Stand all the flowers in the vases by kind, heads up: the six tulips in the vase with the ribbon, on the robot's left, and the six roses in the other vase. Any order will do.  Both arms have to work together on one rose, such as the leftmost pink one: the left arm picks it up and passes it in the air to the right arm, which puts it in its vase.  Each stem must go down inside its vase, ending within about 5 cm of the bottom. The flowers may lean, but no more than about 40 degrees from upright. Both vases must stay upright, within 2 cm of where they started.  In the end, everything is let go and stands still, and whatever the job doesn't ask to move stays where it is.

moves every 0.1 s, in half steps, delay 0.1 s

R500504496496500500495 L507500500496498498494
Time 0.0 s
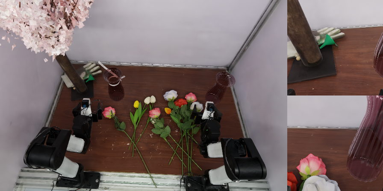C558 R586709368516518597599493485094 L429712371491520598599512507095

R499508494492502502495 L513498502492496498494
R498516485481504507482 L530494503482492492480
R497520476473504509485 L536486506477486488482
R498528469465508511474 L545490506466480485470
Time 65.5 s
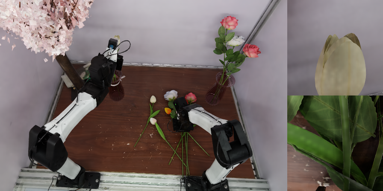C558 R555738345501600504600499504022 L469640405511500599597522489002

R509514492 L475584529487470494498
R509512492 L475576524489472493498
R509510492 L476584521485470495498
R509510492 L476588519485468495498
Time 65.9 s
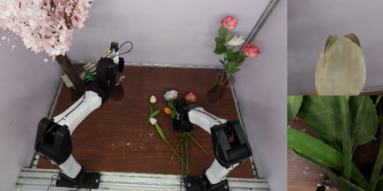C558 R555738345500600505600499504022 L466652410499507600598521500002

R508510490 L479576515487472494498
R506506494497498499478 L479576512488474495498
R501502497497500499478 L479570508488476495498
R500500500500500500493 L481558504491480496498
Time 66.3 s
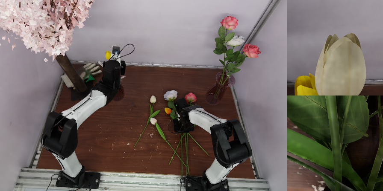C558 R556740344501600504600499505006 L464663413487514598598520510002

L487548501494486497498
R499486503 L490532499495490499527
R500472507 L492524498497492499527
R501444513 L497520488497494499519
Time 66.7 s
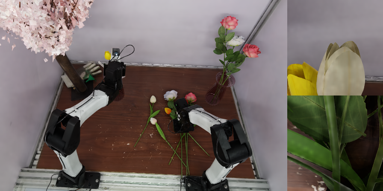C558 R556740344501600503600499505003 L463667413482516597597519515019

R502418522504500500498 L500518477
R502414522 L503516473
R513406518511502498498 L504510460496498500500
R523400515517504497498 L506496448496498498500
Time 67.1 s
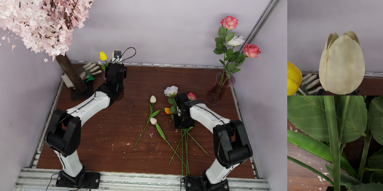C558 R556732348500600504600499505003 L464671412481518597597520515028

R530394515521504497498 L509488437495498496500
R536392518529506494498 L515496440488498495500
R543392521534506491498 L521512448481498495500
R547396524536508490498 L522530455475498496500
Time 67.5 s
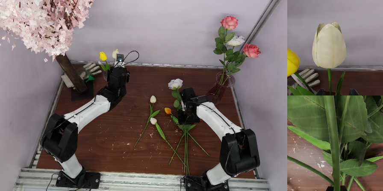C558 R559719350500599513600500502003 L469670404484522596597519512028

R549394527541508490498 L526538461469498495500
R550392529541508490498 L529536467468498493500
R549390531543508491498 L531542470466498494500
R549386531543508491498 L535558472463500496500
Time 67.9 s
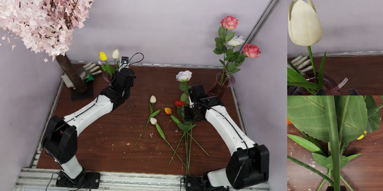C558 R566707352504596527600497498003 L475673399486534593598518508028

R549386531545508490498 L538578470457502498500
R549386531545508490498 L540582469455504499500
R548384534547510489498 L541578467457504498500
R547380537549510489498 L540574465457504498500
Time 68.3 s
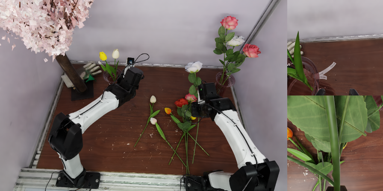C558 R573695355508590542600494493003 L482680397489549586599516503028

R547376537550510491498 L540572465457504498500
R547374537552510490498 L541574464457504498500
R547370537553510492498 L543576463457504498500
R547368537553508492498 L544578460457506498500
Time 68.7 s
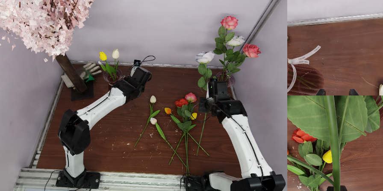C558 R579683359513582556599492488003 L490687394493564577599514497028

R549366536555510491498 L546582459457506498500
R548364534555510491498 L544582457455504499500
R546364531555508491498 L546580459457504498500
R551362530557508490498 L546580456455504499500
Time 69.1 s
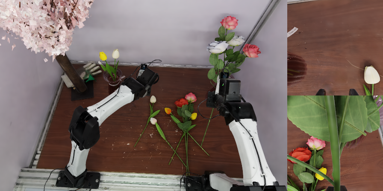C558 R587671363518571568598492483003 L499696391498577564599510491028

R552360529559508490498 L547582454455504499500
R547360528558508491498 L544578453456504500500
R546356526560506492498 L541576452456504500500
R545354525560506492498 L537574453457504502500
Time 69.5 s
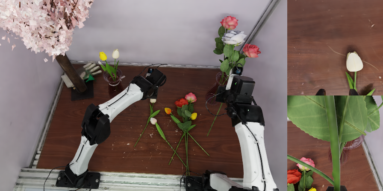C558 R596661366525558578596491475003 L509706387503586550599504486028

R544356520559504490498 L532568456459504501500
R542350519561504489498 L519560458465502504500
R543346518561504489498 L509550460470502504500
R540344516561504489498 L502542464475500505500
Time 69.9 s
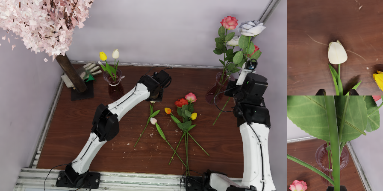C558 R604651370530543585595494469003 L516713384507593537599500483028

R541344515563504488498 L497530472482500506500
R541348518561504489498 L494526478487500505500
R541356518558504489498 L491522480488500507500
R535364516554502489498 L490522483490498506500
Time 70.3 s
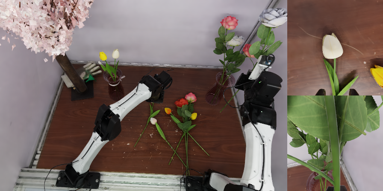C558 R613637372535525590593497464003 L517715382507594532598498482028

R527372510549502489498 L489520486491498508500
R520380502546502491498 L489522486492498507500
R513388499543500493498 L490520487492498507500
R510398494540500493498 L494514490494500506500
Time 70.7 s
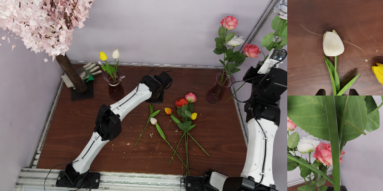C558 R619629376538512592592499462003 L517716381506595530599499483028

R508408493535500493498 L495512491
R503414494532500495498 L498506497
R503418494530500496498
R504418491530500496498 L501494502
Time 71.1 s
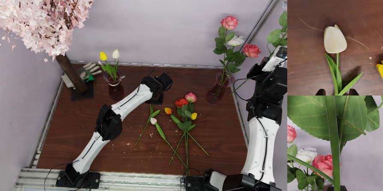C558 R621625377539505592592500461003 L516718380504596528599501483028

R506418490529502494498 L502494503
R503420489529500494498 L502494503
R497426488527500495498 L502494503
R495432487525500495498
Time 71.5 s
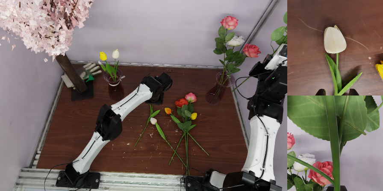C558 R623622377539501592592502461003 L516718380504596528599501483028

R492436486523500496498
R492438486521500497498
R494440485520500498498
R495446487517500497498
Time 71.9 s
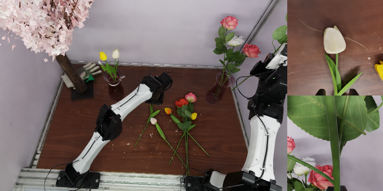C558 R623620377539498592592503461003 L517717381505596529599500483028

R496458489514500496498
R495478491508500498498
R496492493
R499498494
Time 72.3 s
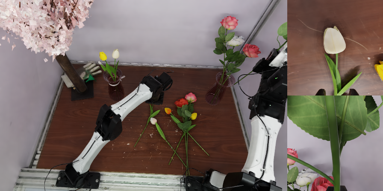C558 R622614376539491592592504461003 L517717381505596529599500483028

R499500494
R500500496
hold
R500506500
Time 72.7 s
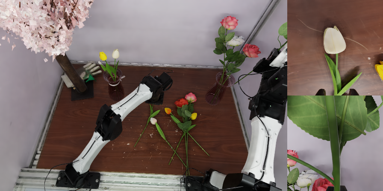C558 R622613376539490592592504461003 L517717381505596528599500483028

R501508502
R501508502
R501506502
R501508502
R501506502
R499512510501504502498 L498512501
R496514521504506502498 L499522503
R496530537509510504498 L499552503500502500500
R496540551516516504498 L501570506
R503562556515516505498 L505580513502504496500
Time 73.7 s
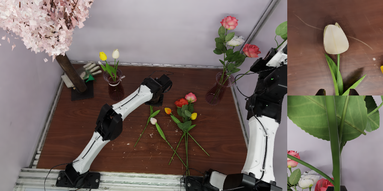C558 R620615378540488591592505460003 L516724380502597526598503483028

R507574551512516505498 L513568525507504491500
R511576535511516503498 L517552532510504489500
R504570523510514501498 L513552530507502491500
R504548514509510499498 L504542523
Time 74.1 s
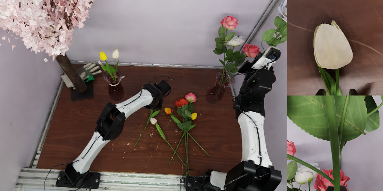C558 R619629385545488588589507455003 L517735381504596527598502481028

R500550519505510497498 L500532516
R497558523501512495498 L497520511
R494564525497512495498 L497516506
R493576535491516493498 L496514505
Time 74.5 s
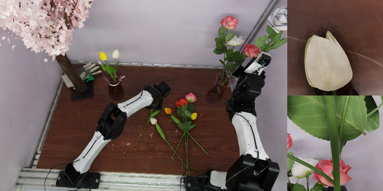C558 R618637387548487587588508452003 L518738383505596529598500481028

R490574538488522491498 L492516502
R489568537488522491498 L492516502
R489576537483526491498 L492514502
R493578535481530488498 L492514502
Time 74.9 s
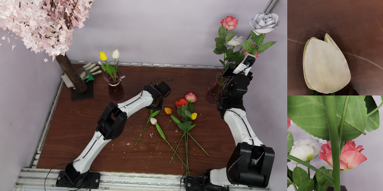C558 R615648393553491584585502447003 L518738383506596529598500481028

R495574531482528490498 L491512501
R497578530480530486498 L496508500498500501471
R497572527482532485498 L495508499498500501471
R499556522487530487498 L495508496497500502489
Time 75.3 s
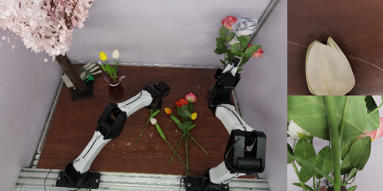C558 R612660398562497579578492438003 L518739384506595529598500481007

R501556518487528487498 L497508495
R504550514490526487498 L497508495
R505536509494522490498 L499494498
R506530506495516491498 L498480501
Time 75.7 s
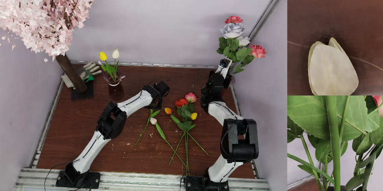C558 R610670402569499572571482432003 L517739384506595529598500481002

R508516502497512495520 L501450509500500500498
R508508502498510497520 L500422516
R506510503498508497515 L501408518
R497508499 L493400516510498497498
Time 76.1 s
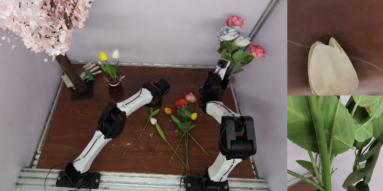C558 R610672401572498569567480429021 L518734386506596529598500481002

R490508494 L481404507512496500498
R482508490 L472402503514494501498
R483510491 L479396508517494497498
R478512478496502500500 L477368516527492491498
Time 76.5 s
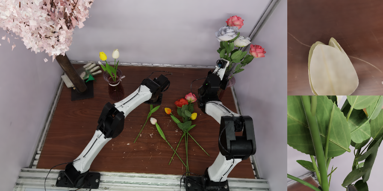C558 R609672401573498568567480428022 L516729387505596529598500482002

R473512467494502501500 L473356521533490490498
R465510456493500504500 L468348524537488488498
R471504463495502503500 L480362528537490488498
R477520465490502506500 L478362529538490486498
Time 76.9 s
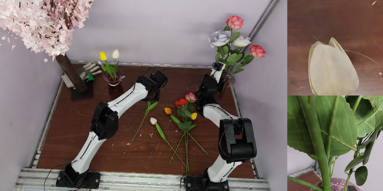C558 R604673397572500569568478430022 L512717387506593537599500484002

R480540466482502508500 L474364527538488486498
R477560460474500511500 L469358526540488485498
R482550466477500509500 L476366526537488488498
R483556468476500510500 L476360526540488485498
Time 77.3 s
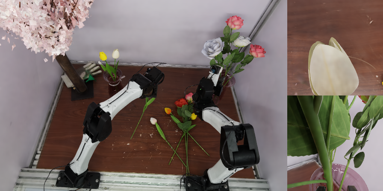C558 R600676392571507570569477432022 L508706389507588547599498487002

R485566467472498512500 L475358524540488485498
R482576462467498515500 L467350522542488484498
R486566469472498512500 L471362522538488486498
R482566469472496512500 L468358521538488486498
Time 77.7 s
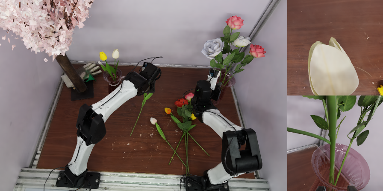C558 R598682388570518569571473435022 L505695392509582557599496491002

R479572468470494513500 L468358521538488486498
R476580463467494515500 L465352519541488487498
R481564467472494512500 L467366515537490488498
R480564466472496512500 L467360515540488485498
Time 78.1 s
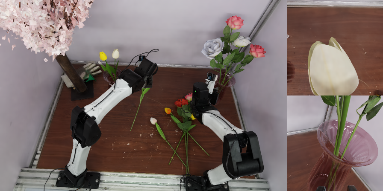C558 R596690385567530568575470440022 L501683394509574566600493494002

R477566465470494513500 L465356516542488484498
R472570461467494515500 L464348517545486485498
R478558467473496514500 L467360515538488486498
R475550466473496514500 L466354513540488485498
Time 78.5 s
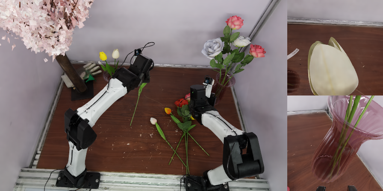C558 R593698381563543565578468446022 L498673397509566575599490497002

R471542466473496514500 L464346514544488483498
R475528473478496511500 L469356511540488485498
R471522475479496512500 L467340510544488483498
R482512481486498508500 L473360505537490485498
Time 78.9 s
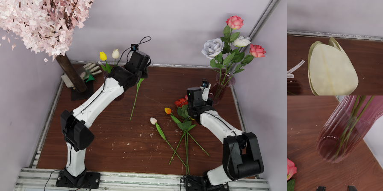C558 R589705376559554560581466452022 L495665400507558581599489499002

R484510484488498507500 L475372501533492485498
R476510479485498509500 L468358501536490483498
R465512476478496511500 L463338504544488481498
R470508481482496508500 L466344502543488482498
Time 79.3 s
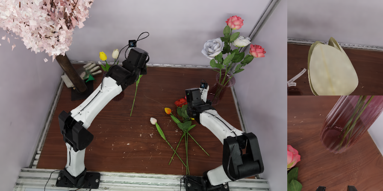C558 R586707374555560557583466455022 L493659402507553585599487500002

R469516474478496511500 L462334502544488481498
R483520475481500507500 L469354495538490482498
R483516480482500506500 L470368492535492484498
R477518477479498508500 L465360493536490483498
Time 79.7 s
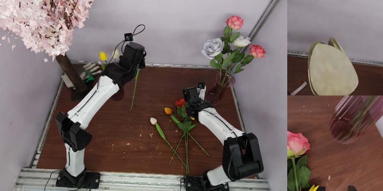C558 R582707372551567554585468459022 L491649404506543590599484502002

R467524471473496509500 L459342497543488482498
R471524475476496507500 L462348495541488483498
R468532470472496507500 L457342495543488482498
R478534471473498505500 L464362491536490483498
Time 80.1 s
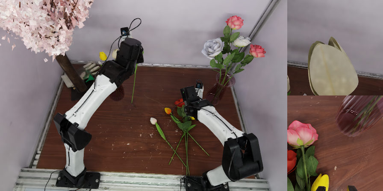C558 R578707370546573551588470463022 L488641406504534594598481503002

R468536466467496508500 L461350493541490483498
R464536463467496510500 L459350494541488483498
R461536462467496510500 L460356496541488483498
R470534465467498508500 L465374495537488485498
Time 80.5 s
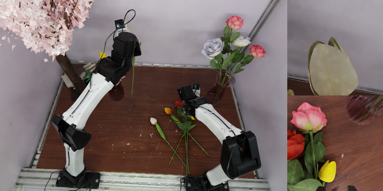C558 R573710367541580544590471468022 L485628407502523597597476503002

R471534463467498508500 L473402497530490487498
R474532464469498507500 L480424498523492491498
R474530464471496506500 L484430496520494491498
R478528467474496504500 L481432491518494492498
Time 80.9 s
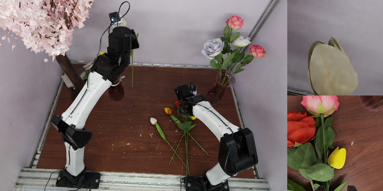C558 R568712364536586536592473473022 L482620409500514599596473504002

R483526471476498503500 L479432489520494491498
R486522476478498502500 L481434488518494492498
R487522478479498501500 L483440487517496493498
R486522476479498501500 L485442486515496491498
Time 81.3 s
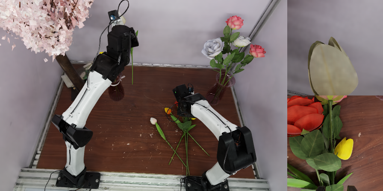C558 R566714361532590531594475476022 L482618409499511599596472504002

R486522473479498501500 L485446486514496492498
R489520478481498500500 L486446485514496492498
R494516482485500498500 L486448485514496492498
R498516485486500496500 L486452485514496492498
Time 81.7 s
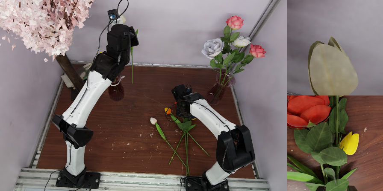C558 R564715360530591528595476478022 L482616409499510599596472504002

R501514486488500495500 L487458487512498493498
R501514486488500495500 L490462487510498494498
R502514487488500495500 L492468486507500496498
R501512490491500496500 L492474486505500497498
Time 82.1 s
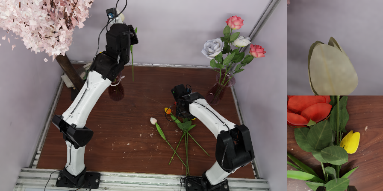C558 R563715360530592526594475478022 L481614409498507600595470504002

R502508492495500499500 L494482490
R501502495 L496492493
L498494492
L497494495
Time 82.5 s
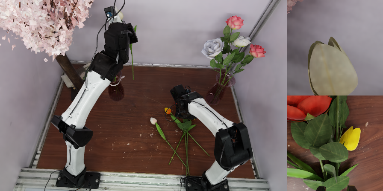C558 R563717358531592523594473479022 L480611409497505600595469504002

L500498496
L503504501
L504508502
L504508502
